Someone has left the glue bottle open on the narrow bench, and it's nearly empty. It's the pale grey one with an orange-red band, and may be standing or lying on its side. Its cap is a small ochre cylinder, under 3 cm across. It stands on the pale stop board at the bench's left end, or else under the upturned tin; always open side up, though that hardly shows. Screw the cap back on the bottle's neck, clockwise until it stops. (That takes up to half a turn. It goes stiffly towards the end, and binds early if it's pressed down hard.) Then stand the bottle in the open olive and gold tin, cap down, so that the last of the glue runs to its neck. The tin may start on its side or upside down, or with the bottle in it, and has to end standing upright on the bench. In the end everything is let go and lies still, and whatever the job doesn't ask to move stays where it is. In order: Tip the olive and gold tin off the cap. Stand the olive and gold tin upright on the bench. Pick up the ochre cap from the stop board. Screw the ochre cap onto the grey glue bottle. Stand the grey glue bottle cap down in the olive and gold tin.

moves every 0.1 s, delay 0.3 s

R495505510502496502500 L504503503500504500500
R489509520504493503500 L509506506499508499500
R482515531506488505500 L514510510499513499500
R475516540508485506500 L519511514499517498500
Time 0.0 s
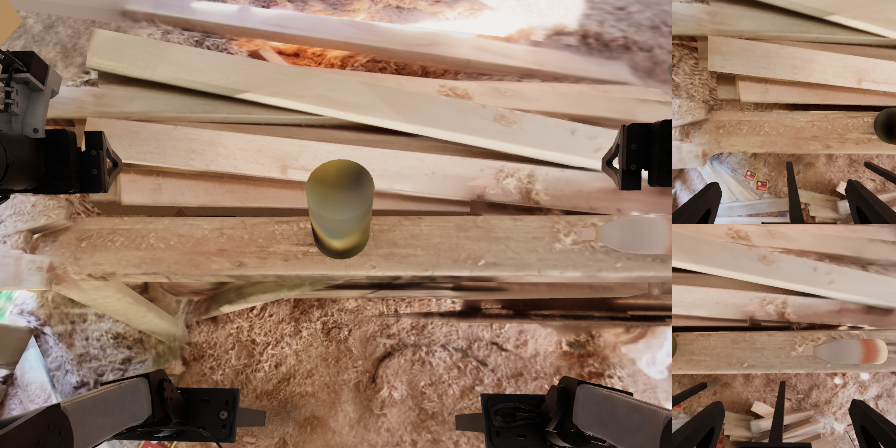C566 R590617320499589546600503497092 L418616322501587549600499500092

R475514541509484507500 L521510515500518497500
R472512542511483507495 L523509517501520497500
R470512541512483508495 L525509517502521496500
R468512539512482508500 L526509516502521496500
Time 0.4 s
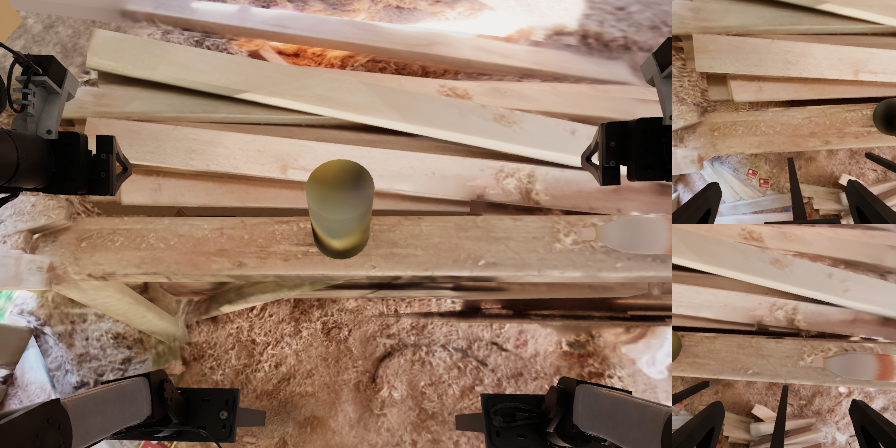C566 R585624328490588547599507507092 L421619324506589545600498490092

R466513538513481508500 L527510516503522496494
R464513537513481508500 L528510515503523496494
R465511533513482508500 L527509514503522495500
R463511531514481509500 L528509514503522495500
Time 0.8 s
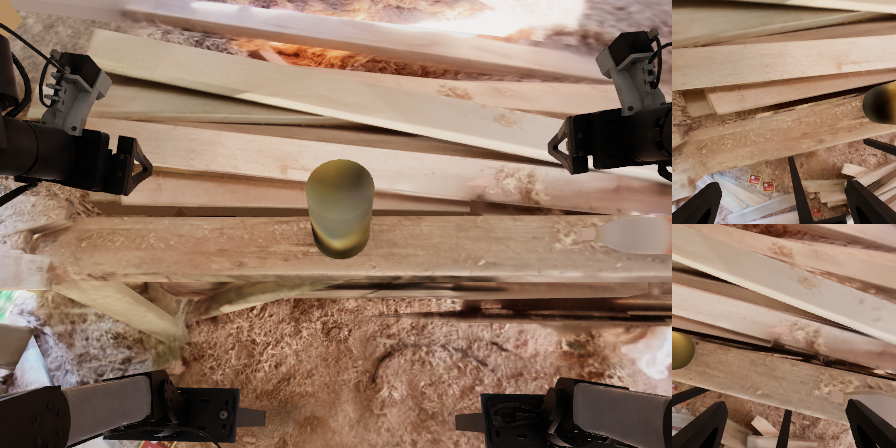C566 R578630337478583551597512522088 L426623328515589542596496474090

R461512529514480509500 L530510513503523494500
R464510525513482508500 L528509511503521494500
R461510523513480509494 L529510511504522494500
R459511521514480509494 L531510510504523493500
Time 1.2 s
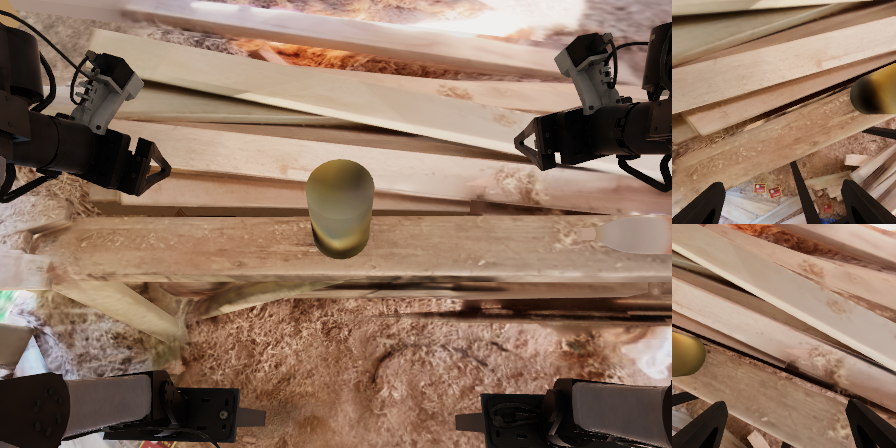C566 R570636344466578553592516535088 L431627331524589539591494459087

R463509517513481508500 L529509509504521494500
R460511513513480509500 L530510508504522493495
R458511511514479510500 L532511507505523492495
R463508508513482509500 L528508506504520492500
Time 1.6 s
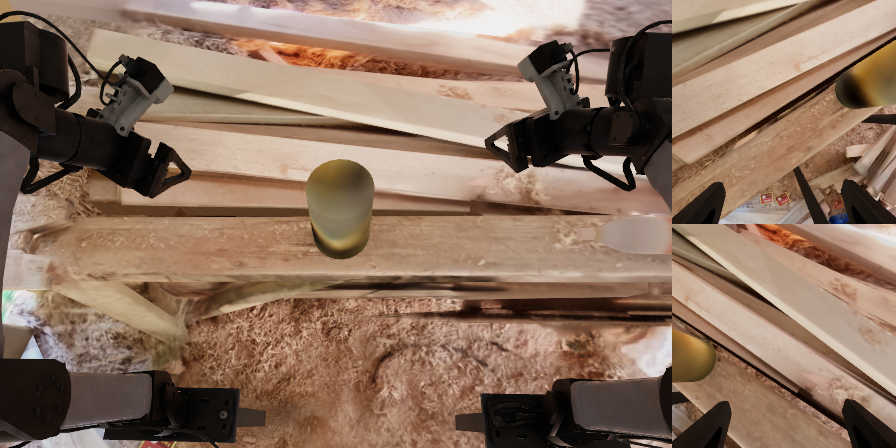C566 R559643350451570551583519553083 L439631334535587534580490441087

R460510504513480510495 L531509505504522491500
R459509502515479510495 L533509505505523491500
R464506501513482509500 L530508503505520492500
R462508496513480510500 L531509502505521491500
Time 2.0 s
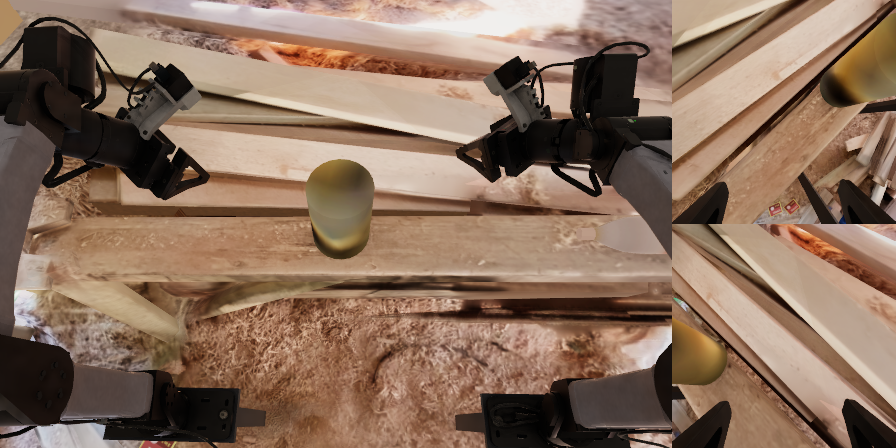C566 R549649351439563548573520566081 L445635335544585529569489428082

R461507493514479511500 L533509502505522489500
R467505493512482509500 L529507501504519490500
R465508487512480510500 L531509499504521489494
R464507484514479511500 L533509498505522488494
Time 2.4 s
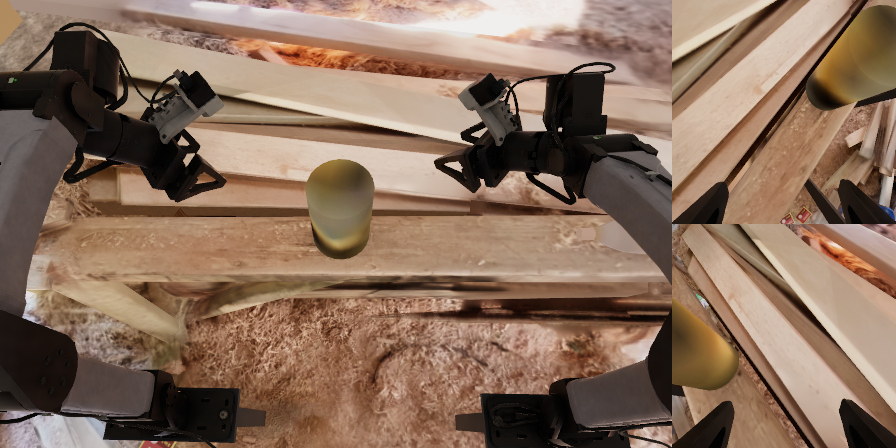C566 R539654350428554543560518578078 L452639336553582523554488417082

R469505484512482510500 L529507498505519489500
R468507479512480510494 L531509496505520488500
R468505477514479511494 L532508495506521487500
R473503479512482510500 L529505495505518488500
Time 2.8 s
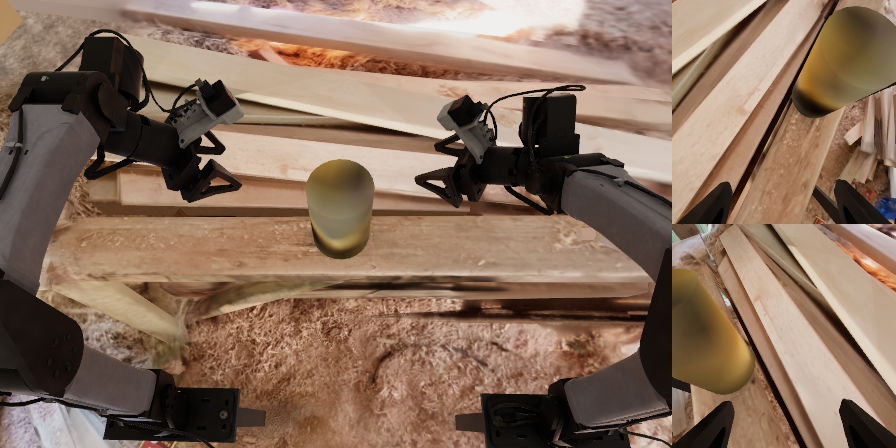C566 R532659346419547535547516587078 L458642337560578516541488409076

R474505475511481510500 L529506494505518488500
R477502475511482510500 L528505494505517487500
R478502474511482510500 L528506493504517487500
R483501480508486508500 L522504494502513489500
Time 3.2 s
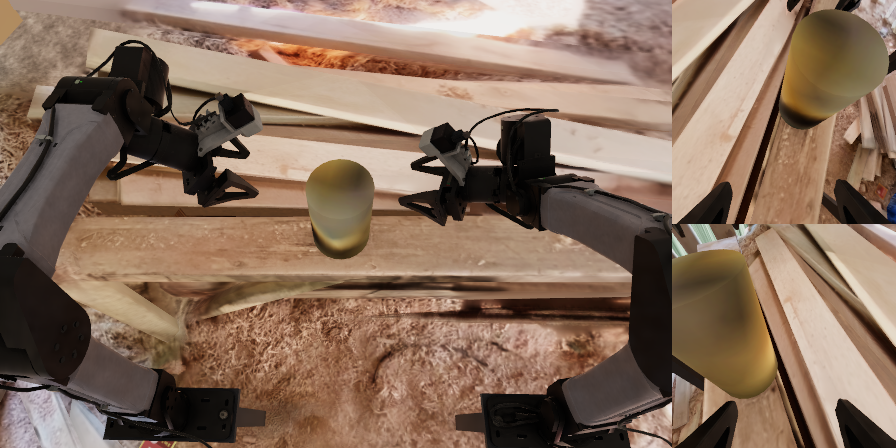C566 R524663340411538525531512594073 L465646336568573509523490403076

R486499483507488507500 L521503493502513489495
R488498484507490507500 L520502492503513489495
R489500482506490506500 L521503491502513488500
R490501482504490506500 L520503491501512489500
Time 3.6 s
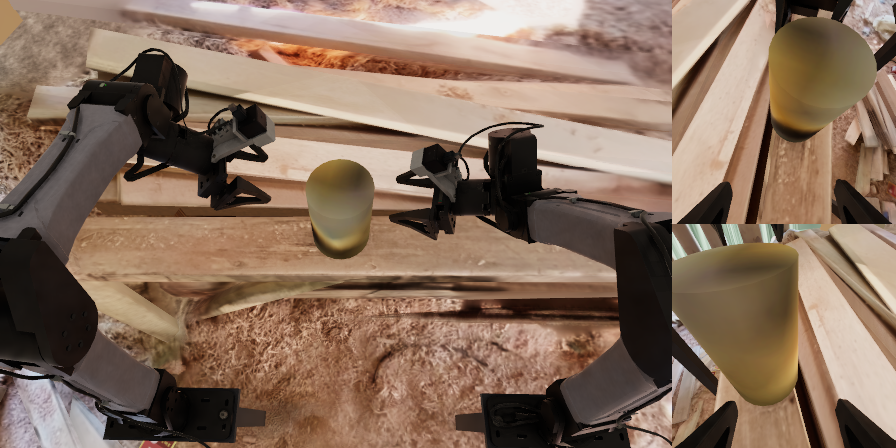C566 R519665335407532517520506598073 L470649336573569503511493401074

R492500486503491505500 L517501493501509490500
R493499489503493504500 L516500492501508491500
R495499490502494504500 L516500492500508491500
R495500491501495503500 L516500492500509490500
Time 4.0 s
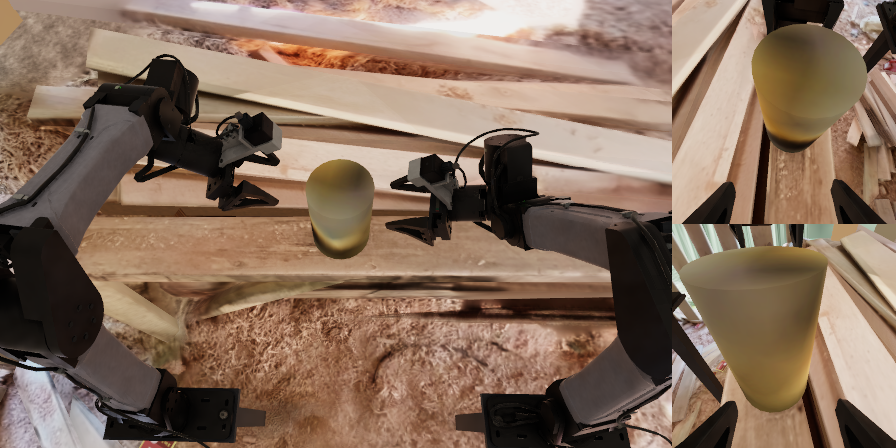C566 R517665332405528513515503599073 L474651335576565498501496400072

R496500492500495503500 L516501492500509490500
R496500492500495503500 L513500493499507492500
R497500493500496502500 L511498493499505493500
R498500495500497502500 L509497493498503494500
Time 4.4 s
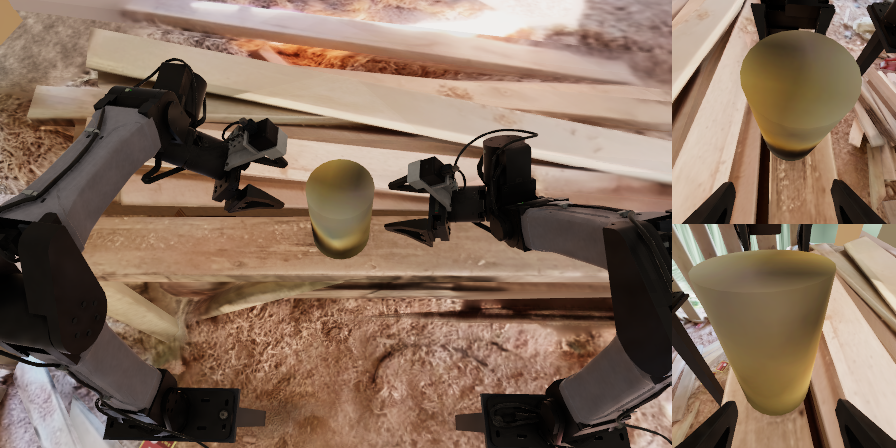C566 R517665331404527512513502599073 L476652334578562496495499400072

R499500497 L508497494497503494500
L508497493497503494500
L508496493497503494500
L506497494497502495500
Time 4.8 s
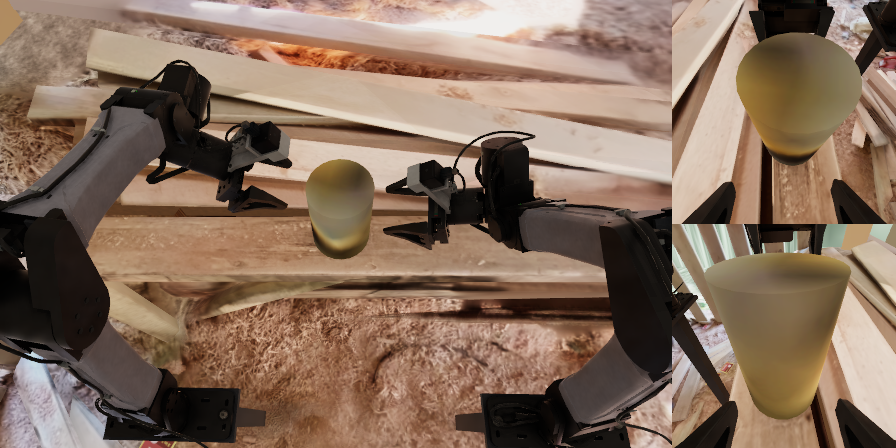C566 R516665329404525509510502599073 L477652334579561495494501400072

L504498495497501497500
L501500496497501498500
L500501497
L500501497
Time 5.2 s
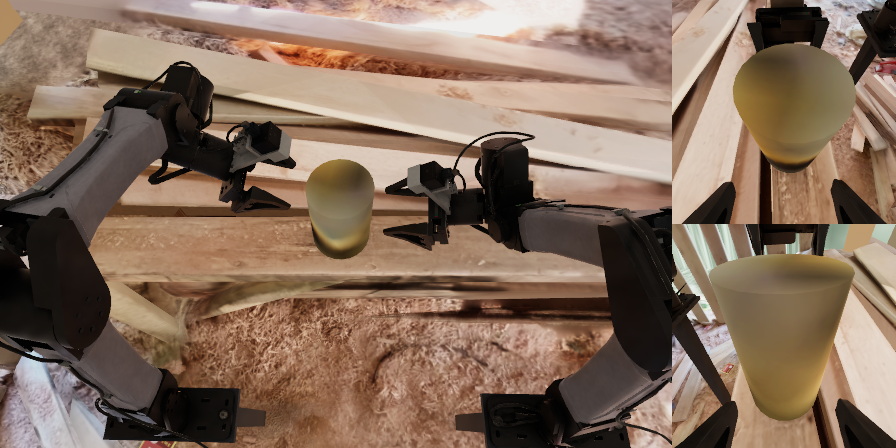C566 R516665329403524508509502600073 L479651334581558494492501400072

L499500498
hold
hold
hold
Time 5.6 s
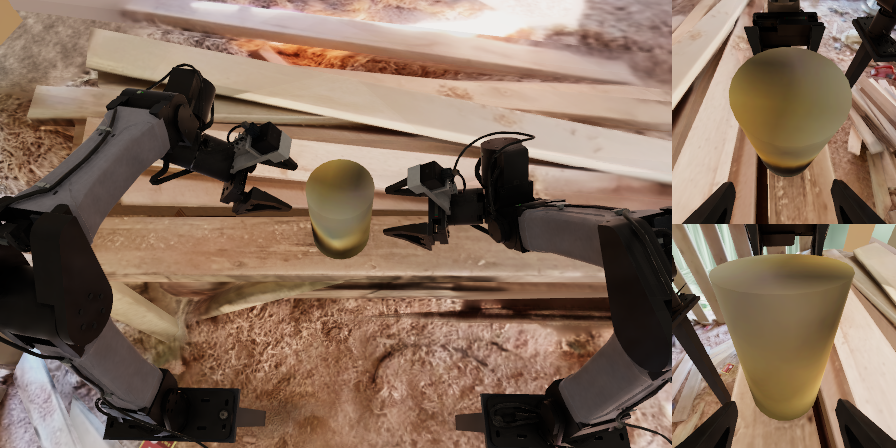C566 R516665329403524508509502600073 L479652333582556491491498400072

hold
hold
hold
hold
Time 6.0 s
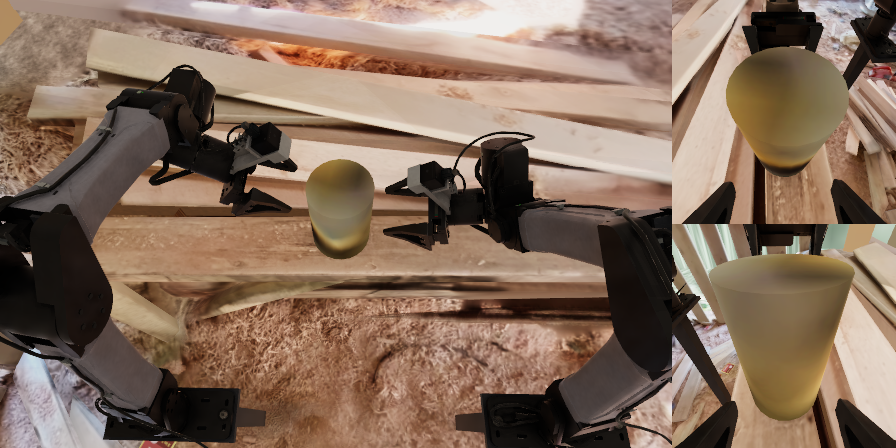C566 R516665329403524508509502600073 L479652333582556491491498400072

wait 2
R491500500 L508499498
R482500499 L516499494
R477500500 L522499494
R478500504 L523498496
R490499508500504499500 L519492501503497500500
R498498509500505499500 L517489503504496500500
R505497507501504499500 L520487502504497500500
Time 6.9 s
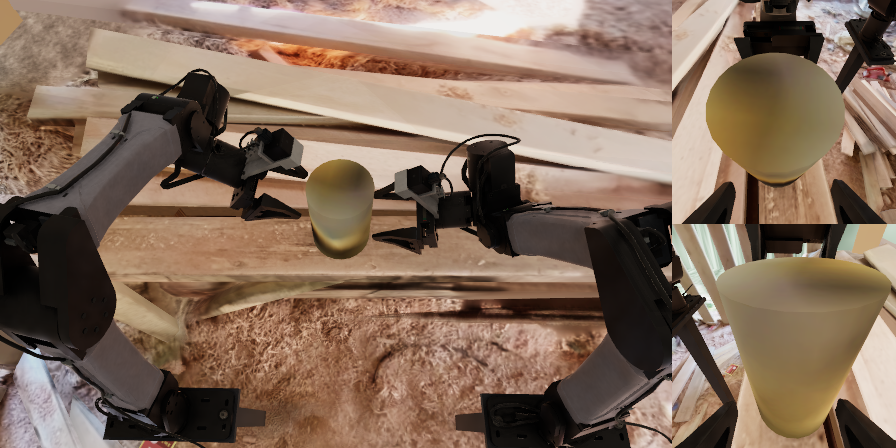C566 R509665326403524504505502600073 L485653329582556487488495401072

R509497505501503499500 L525486500504498500500
R513497504 L531484498503499499500
R516497501 L532484500503499499500
R518498500 L532484501503498499500
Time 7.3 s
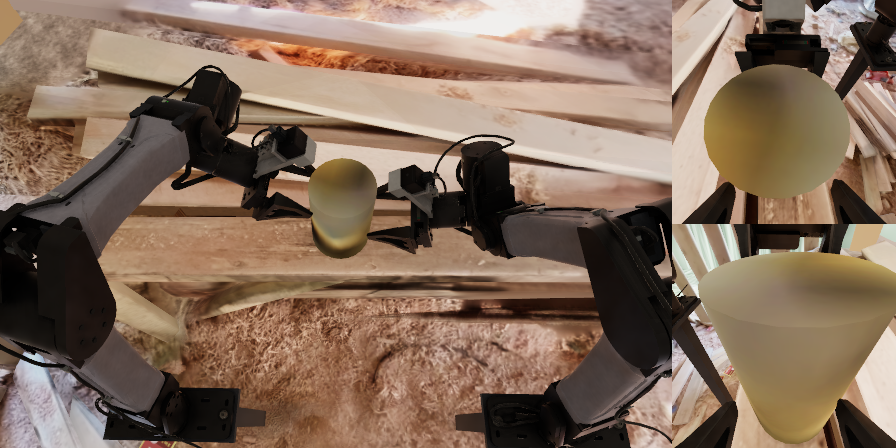C566 R509666328403524507508503600073 L488652330581557489490495401072

R519497499 L535484501503498499500
R520497499 L536486500503498500500
R519496499 L535488500502498500500
R519496499 L534490501502497500500
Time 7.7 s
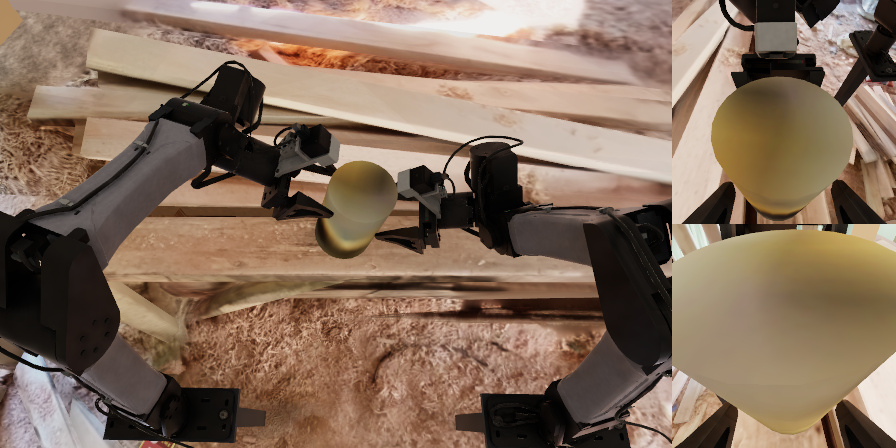C566 R513667328403524507508503600073 L496649329582557489490496401072

R519495500 L532493503501497500500
R515493500 L525495505501497500500
R513492499 L523497507501497500500
R511492498 L521499508502496500500
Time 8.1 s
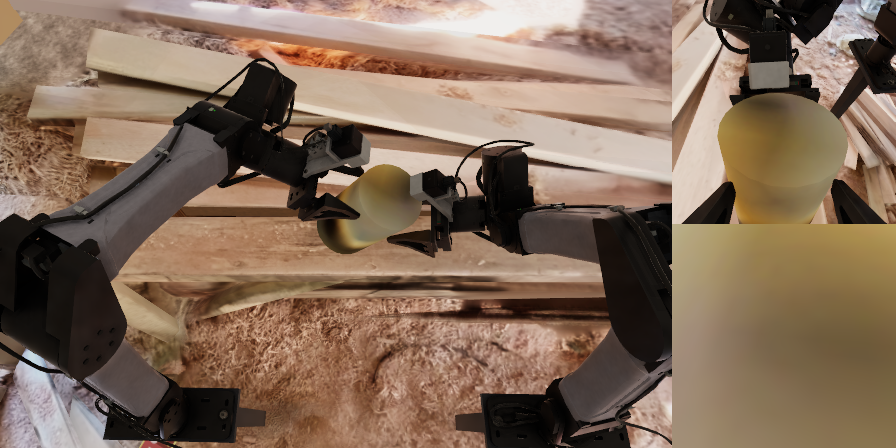C566 R519670327404526508509504600073 L507647326581557489488497401072

R511492498 L520500508502496499500
R510492498 L519500508502497499500
R508490498 L515500509502497499500
R507491498 L514500509502497500500
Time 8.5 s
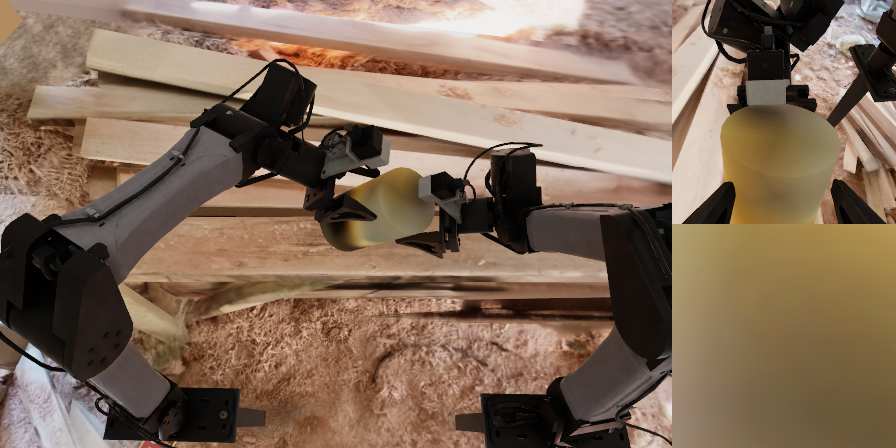C566 R521671328404526509510503600073 L512646326581557489489496401072

R507491498 L514500509502497500500
R507491498 L515500509502497500500
R508492498 L516501509502497500500
R506491498 L513500509502497500500
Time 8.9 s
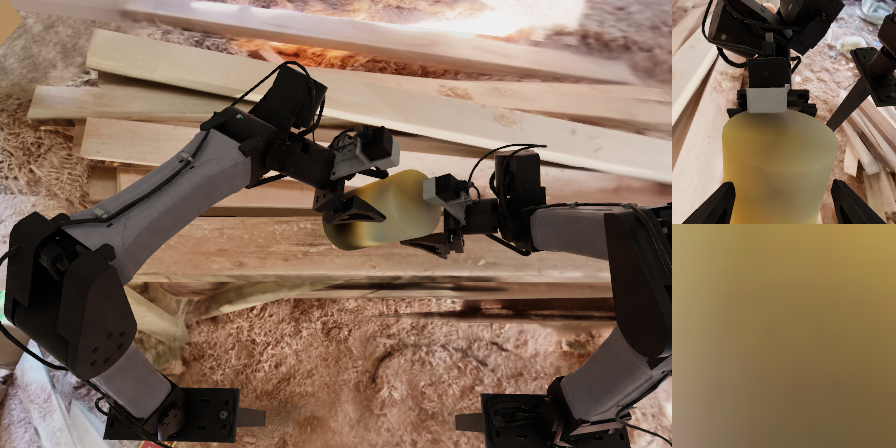C566 R523672327404527509510501600073 L515646325581557488489496401072

R505491499499499503500 L511500509503497499500
R503490499499499503500 L508500509503497499500
R503490499499499503500 L507499509503497499500
R503490499499499503500 L507500509503497499500
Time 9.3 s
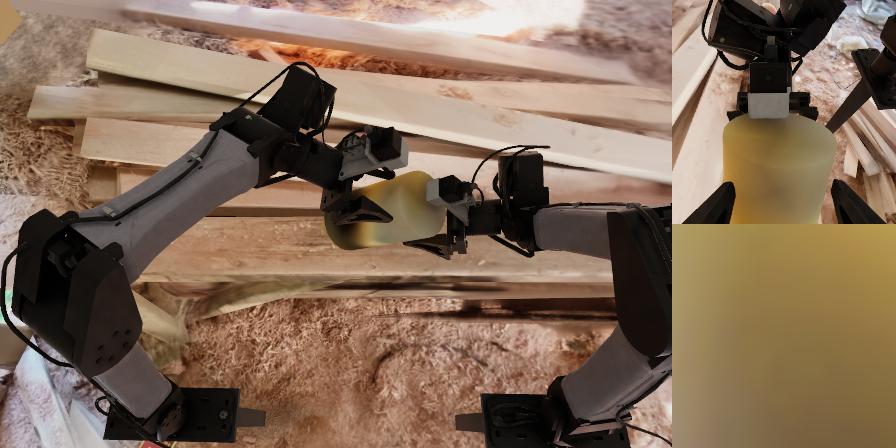C566 R524672327404527509510501600073 L517647325581557488489496401072

R503490499499499503500 L507500509503497499500
R503491500 L506500509503498499500
R501492500 L503499508502498499500
R500492501 L501499506
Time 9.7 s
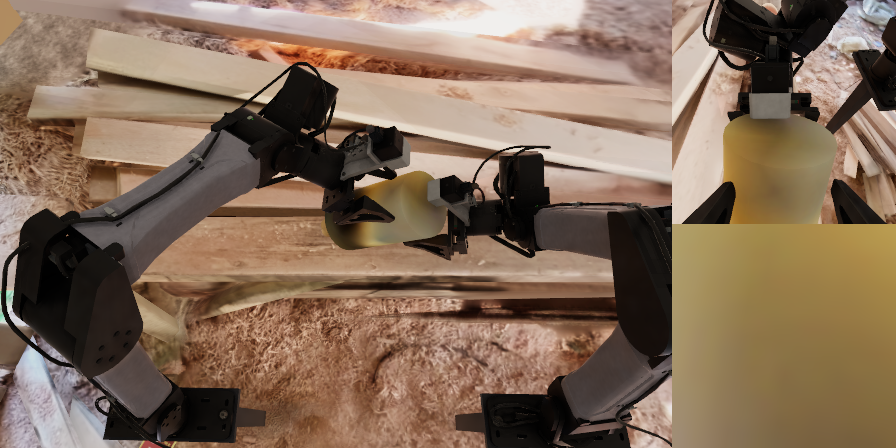C566 R525672327404526509510502600073 L518647326581557489490496401072

R499492502 L501497504
R499492502 L500498504
R499493502503499501500 L500498503
R498493502504499501500 L500498503
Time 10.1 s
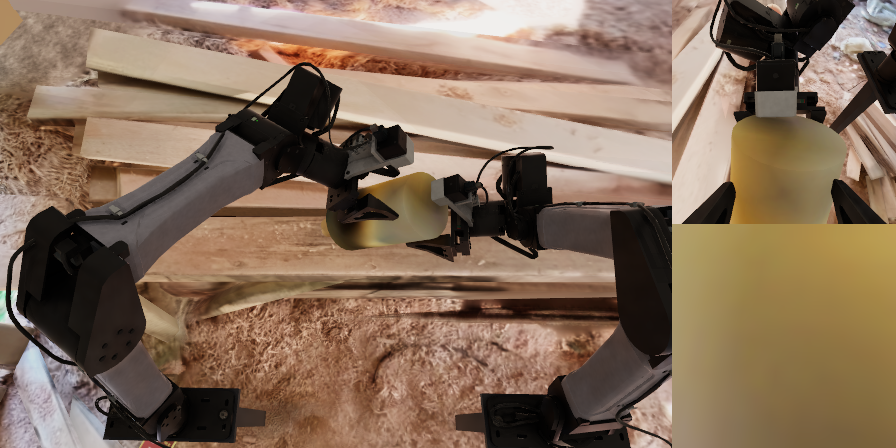C566 R525672326404526508509505599073 L519647327581557490491496400072

R498493502504499501500 L500499502
R498494502503499501500 L499499502
R499495502
R498496501
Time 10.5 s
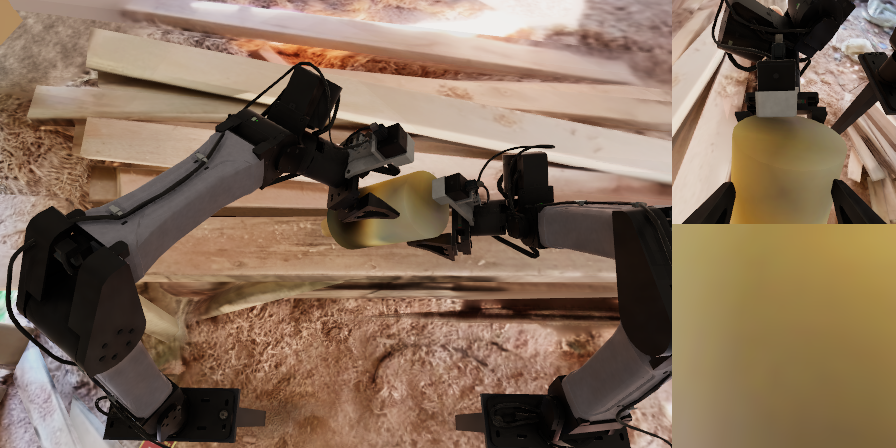C566 R526671327404526508510505599073 L519647327582557491491497400072

R499496500
R499497500
R499497500
R499497500
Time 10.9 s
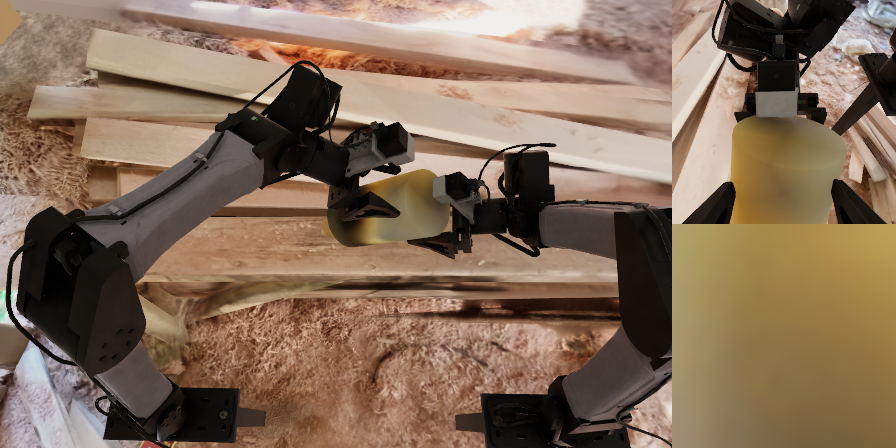C566 R526670327404526509510503599073 L519646327582556491491497400072

R499497500
R499497500
R499497500
R499497500
R499497500
R499497500
R499497500
R499498500
R499498500
R499498499
R499498499
R499498499
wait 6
R503502499
R507504499500500500500
R515505499499500497500
R523508497498500495500 L499502501
R528513494496500492500 L496502503502500500500
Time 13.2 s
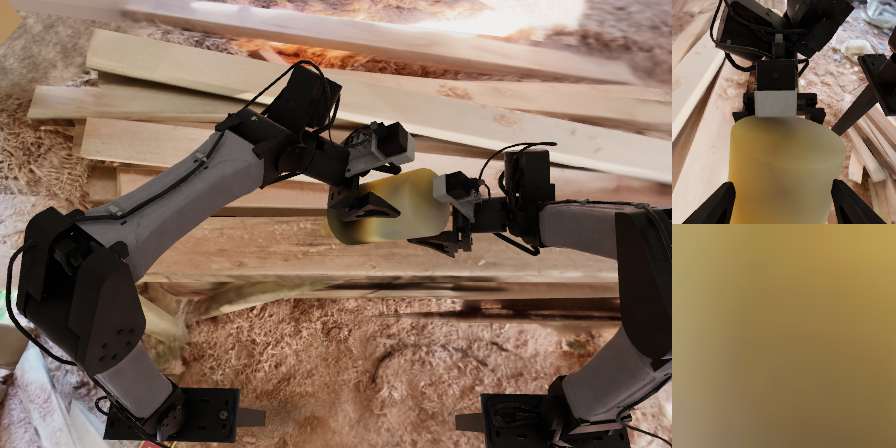C566 R526670328404525509510501599073 L520646327582556491490497400072

R532519492495501491500 L493503505
R532527488492501489500 L489503507503501498493
R533535485489502486500 L486503508503502497493
R533545482485503483500 L483504509503503495492
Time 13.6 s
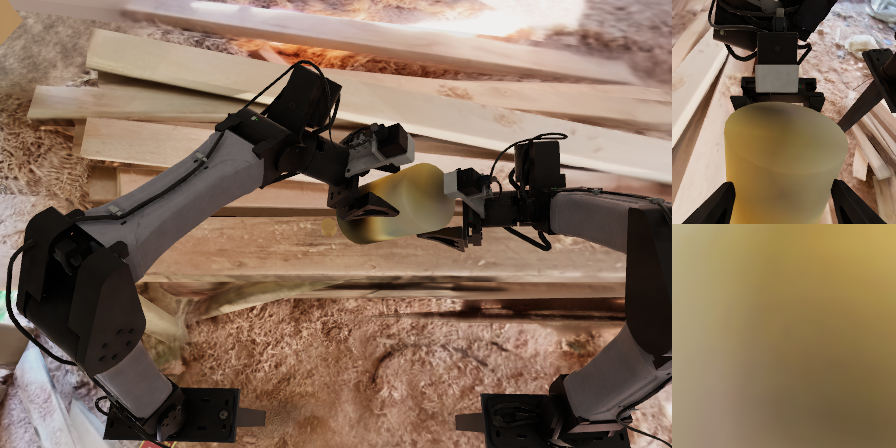C566 R530667329404525509508495600073 L519647328581558493491501400072

R534553480482503481500 L483502510504504494500
R533557479481503480500 L484501510505505493494
R532561478479502479500 L486499509505506492500
R528566477478502479500 L488499507505507491495
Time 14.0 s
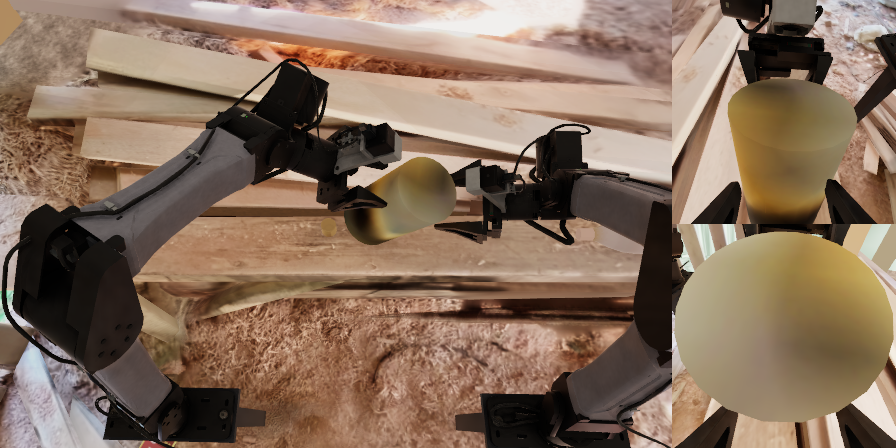C566 R538664331404524512508485598073 L513650333580560498492507401061

R524568477478501479500 L488500507505507491500
R520570476478501481500 L489501506505507490495
R519570476478501483500 L490501507505507490500
R518563476478501484508 L493505505505508489494
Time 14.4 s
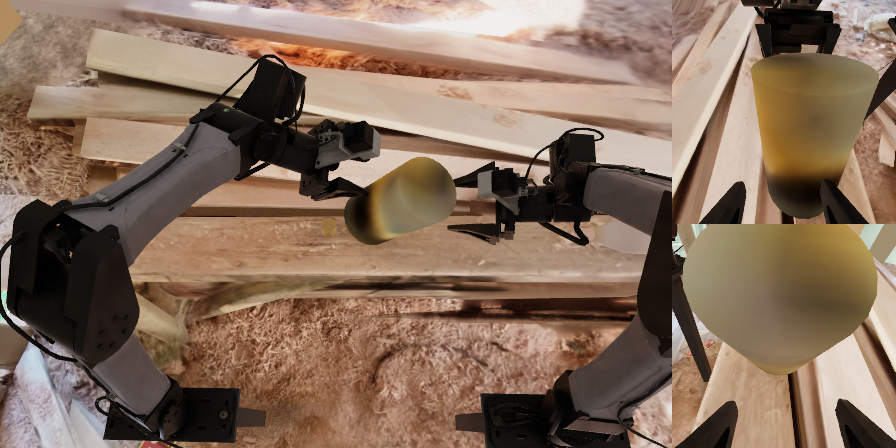C566 R542667331405529514509483598073 L507651338580559501492514401055

R517557476479501484508 L496509504505508489500
R518551476480501485516 L499516501505507489494
R520549476480501485512 L501519500505507489500
R525549475479501485506 L503519501506507489495
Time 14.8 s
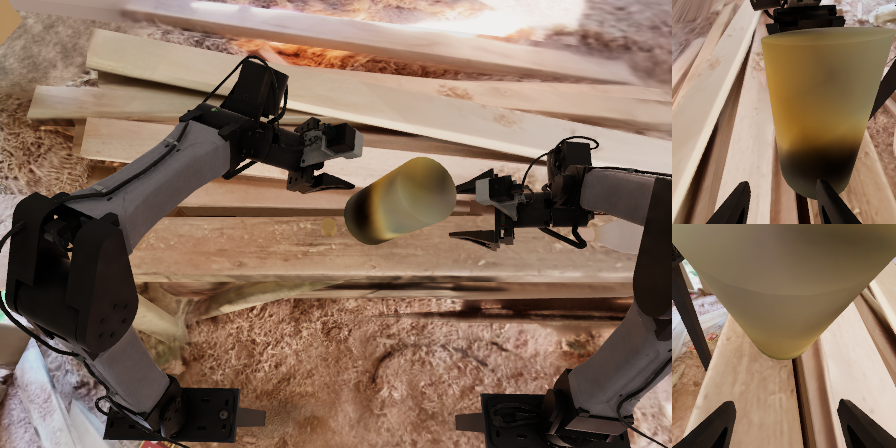C566 R544673331406532513509485598080 L502656342582558503489521403048

R527549474478501486500 L503517503507506489500
R524548472477501486500 L504508502506506489500
R523546470476500484500 L504504501505505489500
R522545468475499482500 L504502501504505489500
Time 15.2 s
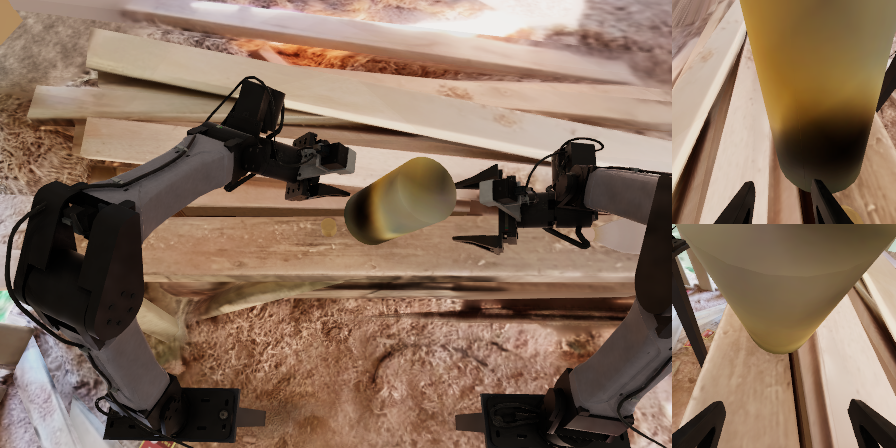C566 R546674332406532515510482598091 L501665342583556503487525404042

R523543468475499481500 L504503499503505490500
R522542468475500481500 L503503498502505491500
R520540467475500481500 L503500497501505491495
R520537467476499481500 L503498496501505491495
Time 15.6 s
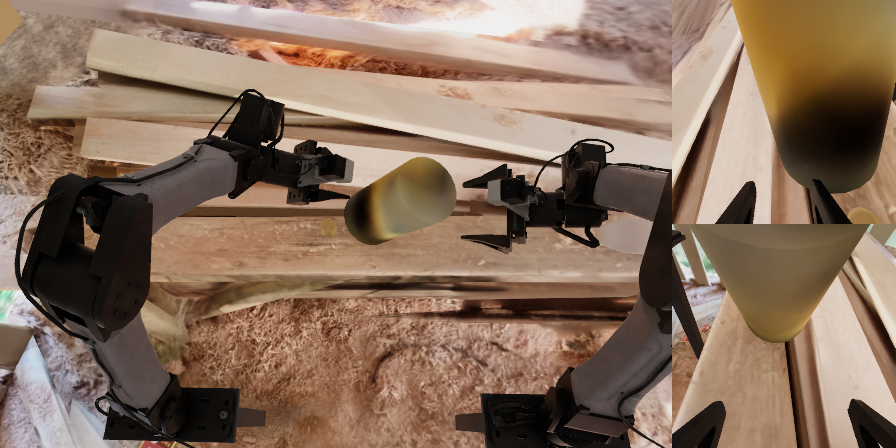C566 R551675333408536517511482598091 L501670344584554506486532406041

R521533468477500481500 L503498496500505491500
R522530469478500480500 L503499495499505491500
R523529469478500480500 L502500495499504492500
R520530469477500482500 L502498494499504492500
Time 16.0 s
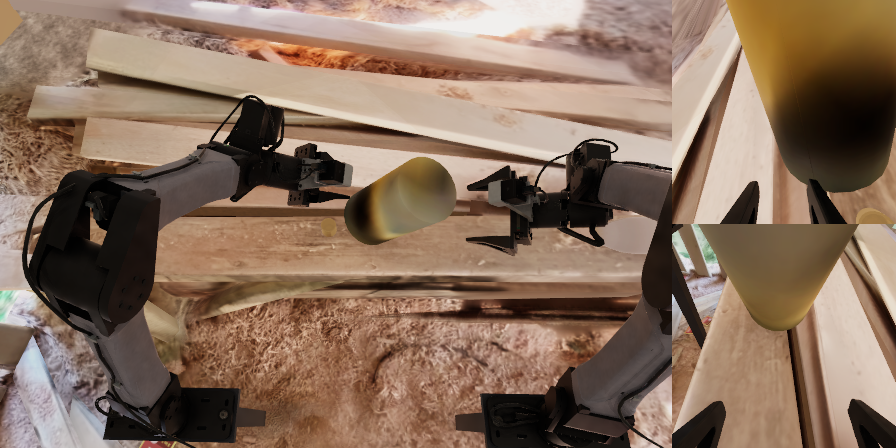C566 R552676332410541516510484598091 L501672345584553507486535407037

R518533469477500484500 L502495494498504492500
R516535468476500486500 L503494494498504492500
R516535468477500487500 L503493494498504492500
R516534468477500487500 L503494494497504492500
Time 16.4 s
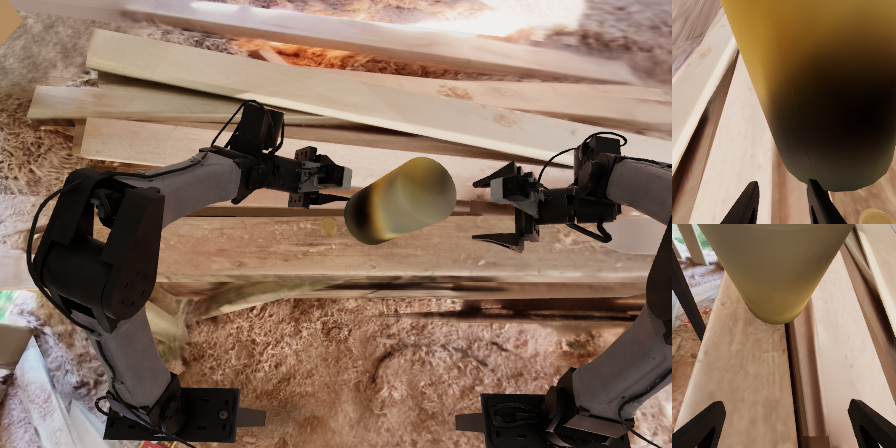C566 R554674332413546517510482598091 L501674345585552507485536408037

R515534469477500487500 L502494493497504493500
R513533470479500488500 L502495493497504494500
R510530472481499489500 L502495494497503495500
R507527475483498491500 L503495495498503496500
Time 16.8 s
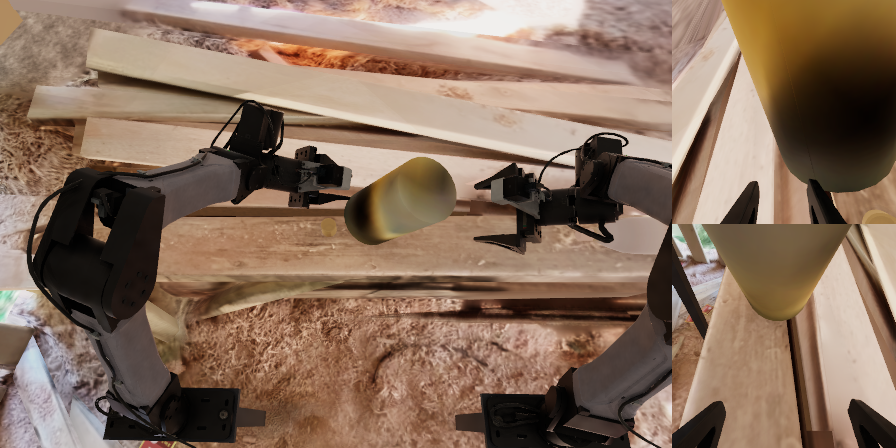C566 R556675331414549517511486598091 L501674345586551507486537408037

R505523478486498492500 L502497497498502497500
R504517483490498493500 L501499498
R503510489494498494500
R503506495498499496500
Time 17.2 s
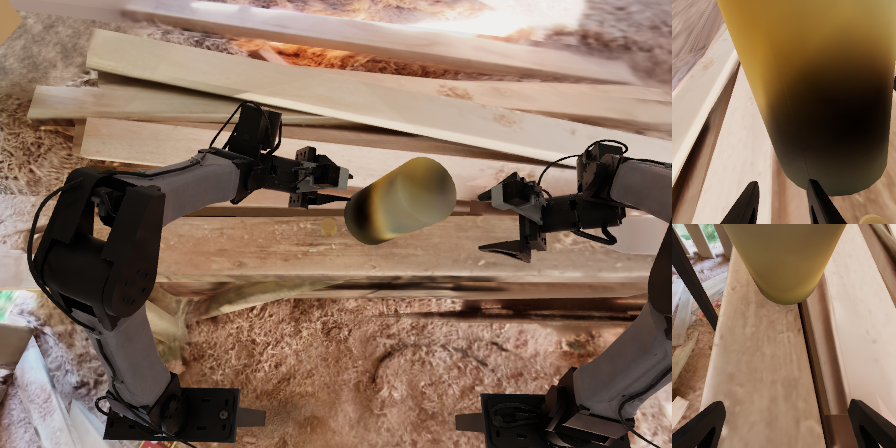C566 R557680327417554511511497599091 L501673344588547503484536408037

R502503498
hold
hold
R500499502
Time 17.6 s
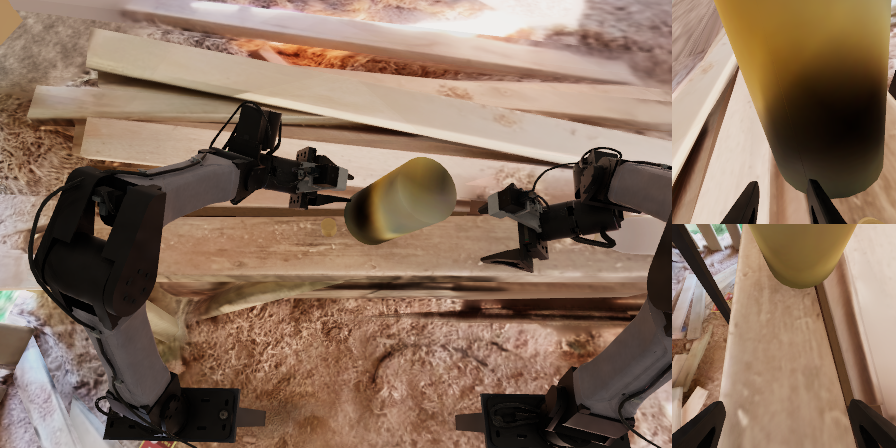C566 R558683324419559506509502600091 L501673343589546502484536408037

R500499502
R500499502
R500499502
R500499502
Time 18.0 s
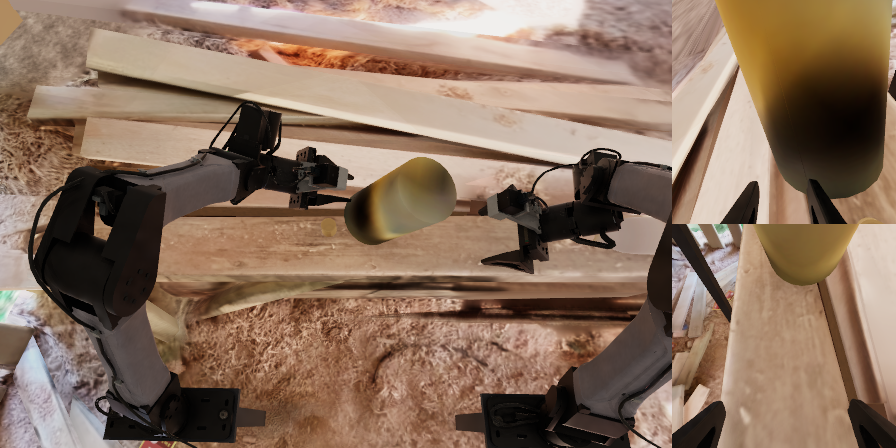C566 R558683324420559506509502600091 L501673343589546502484535408037

R500498502
R500499502
R500499502
R493492503502502504500
R486486504503504507500
R475475506504507513491
R467465510506510517491
R471466513507508514494
R469464515507509516492
R468462517507510518492
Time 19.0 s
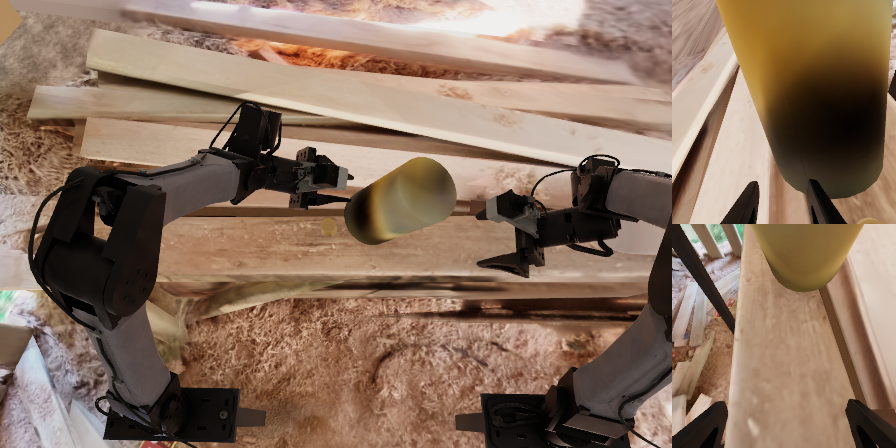C566 R554681322416553510514504599083 L501673343589546502484535408037

R471466514506508517500
R471462517507507516495
R472460520508508516495
R474463517508506514500
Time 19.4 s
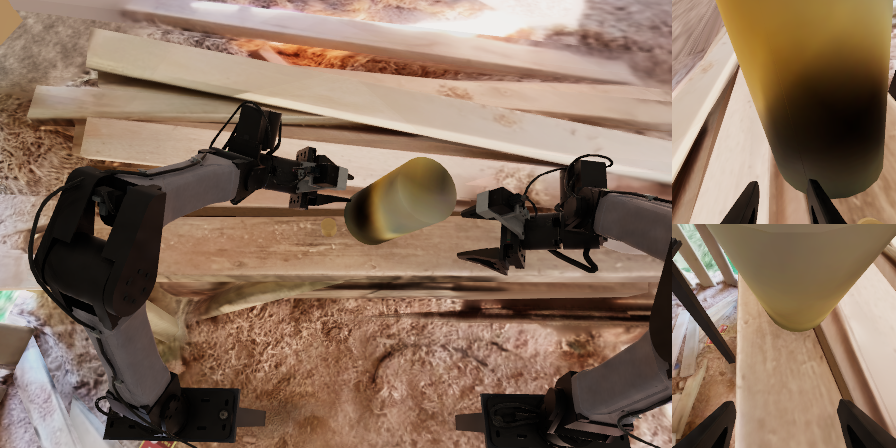C566 R546675322412544517521504598075 L501673343589546503484535408037

R478464517508504511500
R487468519509502508500
R491474514508501506500
R494480508507499504500 L503497499
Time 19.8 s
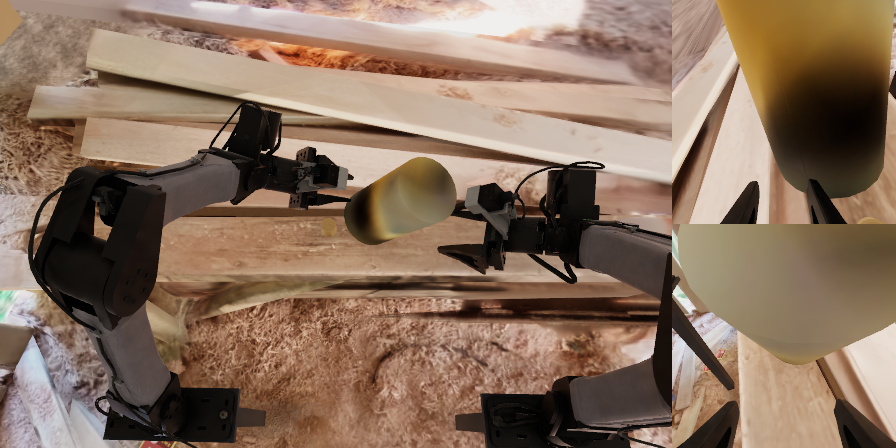C566 R538670324409533525529507595071 L501673343589546503484535408037

R495484504507498503500 L506495498
R498486503507497503500 L509492497
R501488503507496503500 L511489496
R504491502507495502500 L512486496
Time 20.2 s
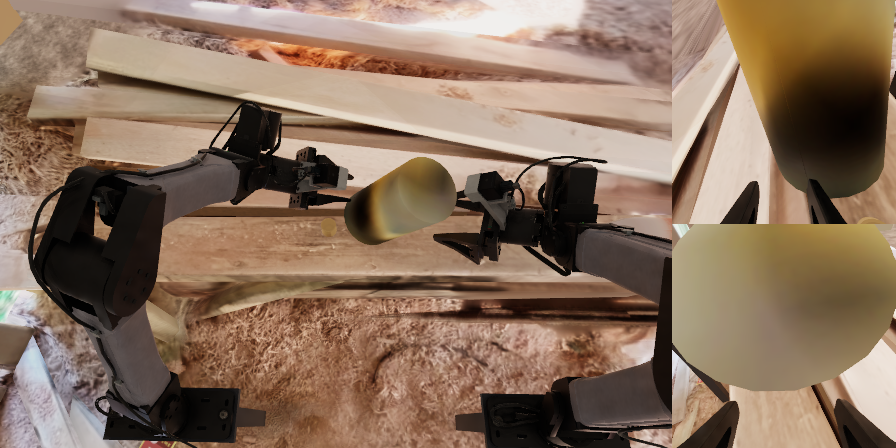C566 R538667326409530528531507595071 L501673344588547503485535407037

R508494502506495502500 L515483495
R509496504505495502500 L516481495503501499500
R507497504505494502500 L515479496504501499500
R503495504504495502500 L509476499505501498500
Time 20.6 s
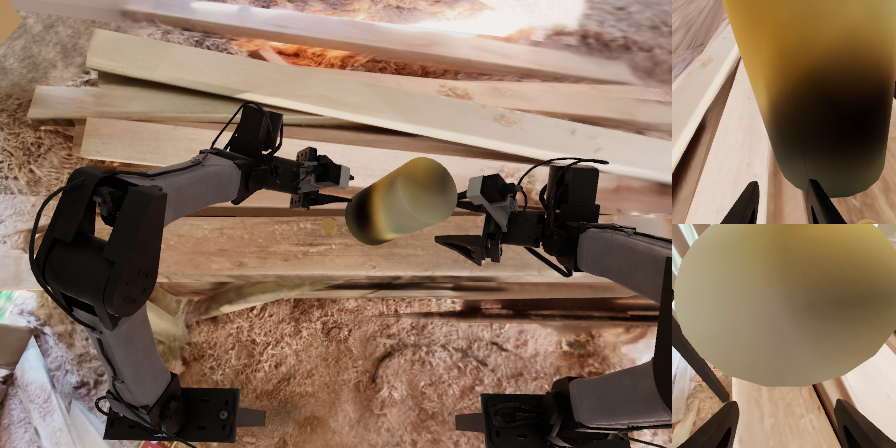C566 R539667326408529526529505596071 L502673343588548503486532406037

R500493503504496502500 L504473502505501498500
R499491503504497502500 L501471503506501498500
R499491505504498502500 L499470503506501498500
R499491506503498502500 L499469503506502497500
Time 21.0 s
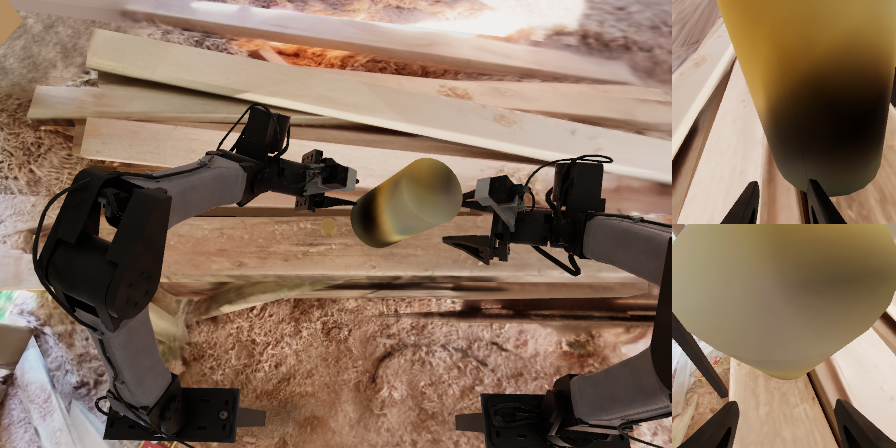C566 R541669326407529524526504596071 L504674342587549502486530406037

R499490507503498502500 L497470503506502497500
R499492506503499502500 L495471504506502497500
R499496502 L495471503506502497500
L498471502507503497500
